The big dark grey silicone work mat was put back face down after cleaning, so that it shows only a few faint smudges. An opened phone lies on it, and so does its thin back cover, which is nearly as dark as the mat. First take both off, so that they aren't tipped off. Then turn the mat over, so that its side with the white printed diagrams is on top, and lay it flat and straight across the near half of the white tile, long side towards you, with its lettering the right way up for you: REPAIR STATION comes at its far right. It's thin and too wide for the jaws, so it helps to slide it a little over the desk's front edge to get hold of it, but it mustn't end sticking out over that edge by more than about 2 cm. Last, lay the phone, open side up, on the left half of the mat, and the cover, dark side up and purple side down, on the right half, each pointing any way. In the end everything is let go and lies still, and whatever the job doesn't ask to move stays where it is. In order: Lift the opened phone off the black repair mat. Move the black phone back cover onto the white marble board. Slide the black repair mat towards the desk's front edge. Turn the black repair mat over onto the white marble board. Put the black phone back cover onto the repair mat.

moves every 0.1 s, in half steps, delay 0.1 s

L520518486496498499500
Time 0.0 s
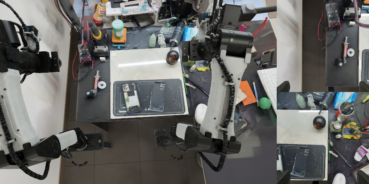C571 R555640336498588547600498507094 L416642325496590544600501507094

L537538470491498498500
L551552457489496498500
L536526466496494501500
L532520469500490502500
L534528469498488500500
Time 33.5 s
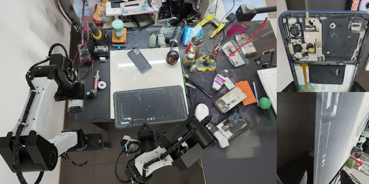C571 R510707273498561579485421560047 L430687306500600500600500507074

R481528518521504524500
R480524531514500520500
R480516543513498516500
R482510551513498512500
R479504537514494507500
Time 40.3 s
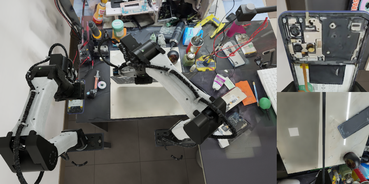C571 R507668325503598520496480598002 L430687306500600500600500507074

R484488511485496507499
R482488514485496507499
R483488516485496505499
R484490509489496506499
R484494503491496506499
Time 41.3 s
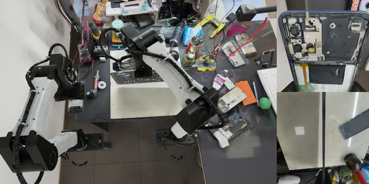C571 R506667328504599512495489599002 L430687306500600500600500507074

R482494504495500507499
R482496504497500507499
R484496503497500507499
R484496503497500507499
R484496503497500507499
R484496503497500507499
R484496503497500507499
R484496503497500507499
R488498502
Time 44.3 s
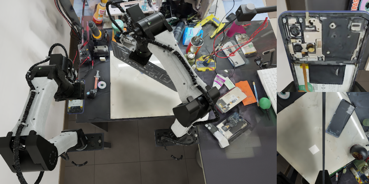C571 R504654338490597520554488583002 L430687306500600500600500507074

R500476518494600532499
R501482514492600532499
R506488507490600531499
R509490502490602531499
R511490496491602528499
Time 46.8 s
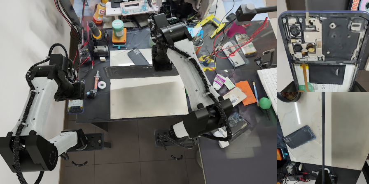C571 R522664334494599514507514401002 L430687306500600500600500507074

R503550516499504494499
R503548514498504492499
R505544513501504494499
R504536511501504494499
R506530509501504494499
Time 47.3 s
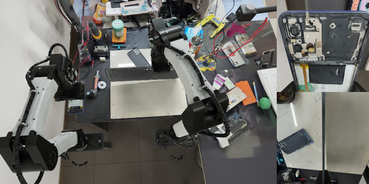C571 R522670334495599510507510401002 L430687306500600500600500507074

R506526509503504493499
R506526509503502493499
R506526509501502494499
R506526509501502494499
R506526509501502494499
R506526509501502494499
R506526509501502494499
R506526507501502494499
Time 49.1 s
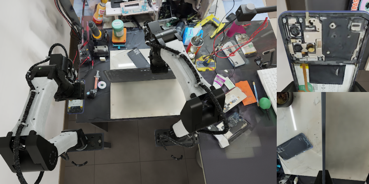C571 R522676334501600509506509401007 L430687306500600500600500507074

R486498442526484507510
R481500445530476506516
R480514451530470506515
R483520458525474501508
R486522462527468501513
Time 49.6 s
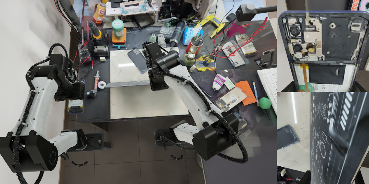C571 R520680319495598517518518403036 L430687306500600500600500507074

R483524467533462501513
R485538456535454499518
R483540456539452500513
R481542467541452500517
R480546471540454498512
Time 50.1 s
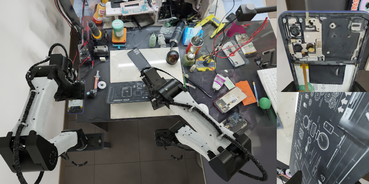C571 R518689306489596527541529414063 L430687306500600500600500507074

R479550478543454500516
R478552480545456501510
R479550488543462501511
R478544494543468501507
R485534499535480501505
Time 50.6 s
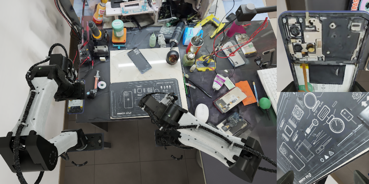C571 R516703296481591537566540437086 L430687306500600500600500507074

R491526498527488503500
R495508495522498506500
R497502486518502507500
R496480482509498502500
R503466483501496494500
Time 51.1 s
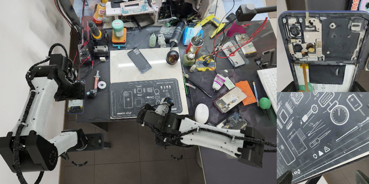C571 R513707291475587543574545450088 L430687306500600500600500507074

R503460514497486486500
R494456542494472483500
R493478565494460479500
R486494572492446479500
R471494557496444491500
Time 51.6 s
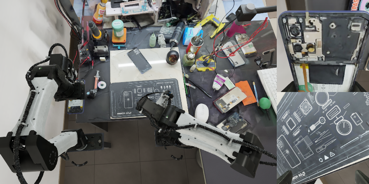C571 R515703297484592536580534450088 L430687306500600500600500507074

R459488568500440498500
R455482579502438500500
R459480578504448501500
R459480582506448501500
R464482583506446499500
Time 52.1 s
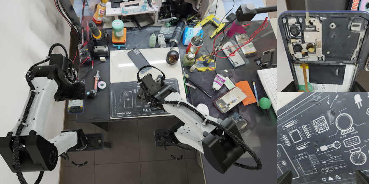C571 R514705310486596523593521469088 L430687306500600500600500507074

R469484578506454499500
R470486582505452497500
R472488583503450495500
R476488574503456495500
R482492573499456494500
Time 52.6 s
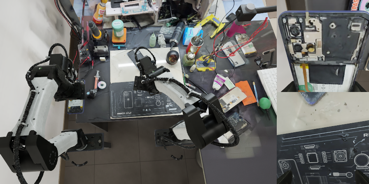C571 R510704326485597517598516492088 L430687306500600500600500507074

R483494569496454491500
R486496560496460491500
R488498560494458489500
R493498556491454487500
R494500552492460489500
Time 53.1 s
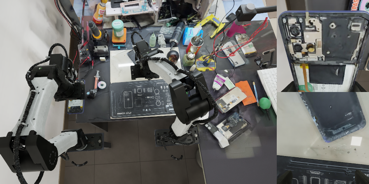C571 R506704342487598513598511514088 L430687306500600500600500507074

R495500554489458488500
R497502554487456484500
R496502550489462486500
R501504545489462486505
R507502533487464484505
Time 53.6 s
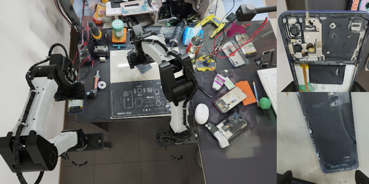C571 R503705357491599508594506535089 L430687306500600500600500507074

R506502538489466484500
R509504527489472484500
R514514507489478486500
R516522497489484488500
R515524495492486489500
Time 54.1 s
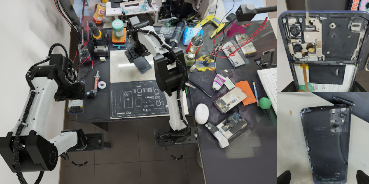C571 R502706366494600503587503549093 L430687306500600500600500507074

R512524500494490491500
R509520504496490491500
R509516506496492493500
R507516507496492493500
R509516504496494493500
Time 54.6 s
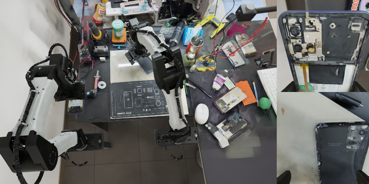C571 R502710367497600501585502553093 L430687306500600500600500507074

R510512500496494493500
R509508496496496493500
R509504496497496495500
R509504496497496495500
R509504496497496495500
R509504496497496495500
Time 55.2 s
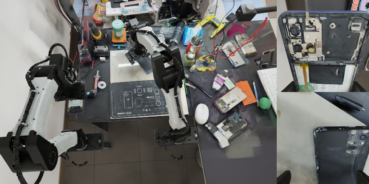C571 R502711368497600501584502554093 L430687306500600500600500507074

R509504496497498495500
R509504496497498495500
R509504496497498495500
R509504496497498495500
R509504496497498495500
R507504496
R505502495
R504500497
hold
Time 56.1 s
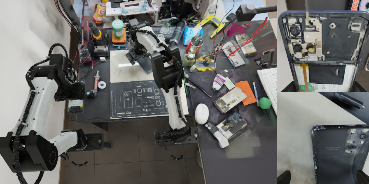C571 R503712367499600500584501555093 L430687306500600500600500507074

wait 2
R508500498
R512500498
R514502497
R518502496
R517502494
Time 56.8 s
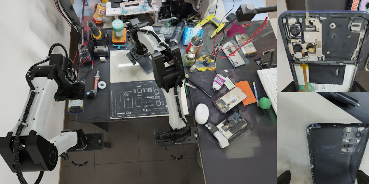C571 R504711368500600499584501555093 L430687306500600500600500507074

R515502493
R516502491
R517498493
R515496493500500500500
R516492497
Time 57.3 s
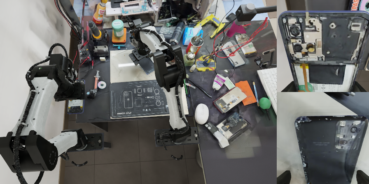C571 R508713367500600497584501555093 L430687306500600500600500507074

R516490497
R515490495
R509496494
R503500495502500500500
R500498498
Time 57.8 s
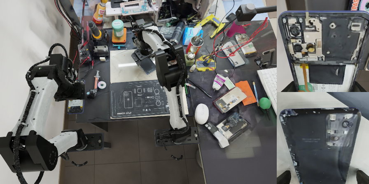C571 R511714367501600496584501554093 L430687306500600500600500507074

R498502500
R498508498502500502500
R498508498
R498514498
R498520498
R498520498
R500500500500500500500
R500500500
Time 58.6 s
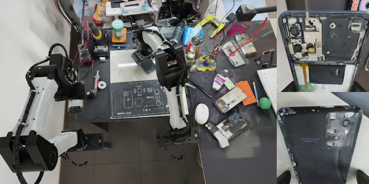C571 R511714367501600496584501554093 L430687306500600500600500507074

hold
hold
R500500500500500500463
R500500500500500500463
R500500500500500500481
R500502500500500500485
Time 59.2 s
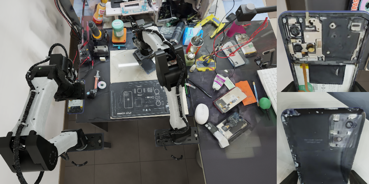C571 R511714367501600496584501554072 L430687306500600500600500507074

R500500500500500500485
R500500500500500500485
R504474491500502500490 L529506502
R507446482500504500490 L558514507
R511420473500506500490 L582520510
R510422478502506502490 L557520509500494500490
R516426460507514503490 L553524510498488500490
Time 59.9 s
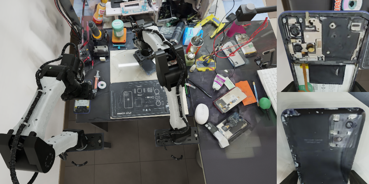C571 R512713365503600492584502554072 L439688306500600500600500502074

R523436442511522504490 L557526511500486500490
R532450418509528502490 L574530514500490500490
R521462445513524504490 L560524514502490500490
R518470456517526505490 L558524517502488502490
R519476453517528505490 L565522518502488500490
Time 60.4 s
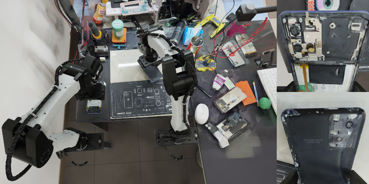C571 R517706351503599490589502546072 L451692307500600499600501503074

R528478435515530505490 L580524521502490500490
R520474455517526505490 L566514523506492499490
R518474458519526504490 L569510529508490498490
R519478453519528504490 L573508530509490496490
R527482433515530505490 L585514528507492496490
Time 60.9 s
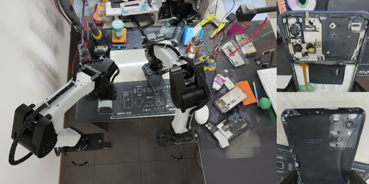C571 R523705338503600491594500534072 L463696307498600497600502505074

R523482451515526505490 L570512525505492497490
R521482453515526505490 L570514525505490497490
R521488451515526505490 L572514524505490497490
R523490440513528504490 L574516524505492497490
R520488447513526504490 L569516521505494497490
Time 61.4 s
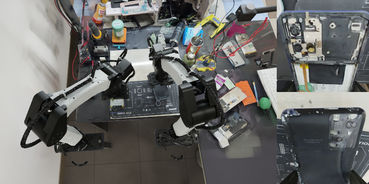C571 R529703325502600492598500521072 L477699310498600497600503506074

R510490469513520504490 L549510519505494497490
R508502478511516504490 L534516516504494497490
R507514482509514502490 L523522514504496497490
R507518484509512502490 L519528513
R504514491513512504490 L516528511
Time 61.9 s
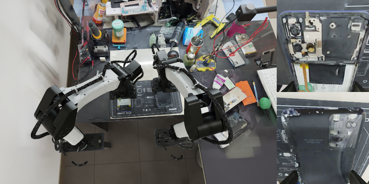C571 R532704317502600492599499513072 L483702311498600498600502507074

R501510496515510505490 L514528507
R502508498515510505490 L511532502
R500508498513510504490 L508534498
R502508498513510504490 L505536497
R500506498513508504490 L504530499
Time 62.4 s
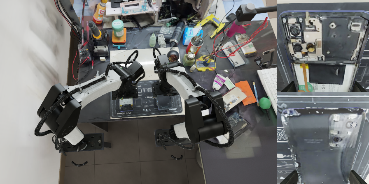C571 R533707315502600493600499510072 L485705312500600500600500508074

R500502502513506504490 L504524499
R497498507513506504490 L502518500
R497498507513506504490 L502518498
R499496504511506504490 L499516496
R499496504511506504490 L499518496
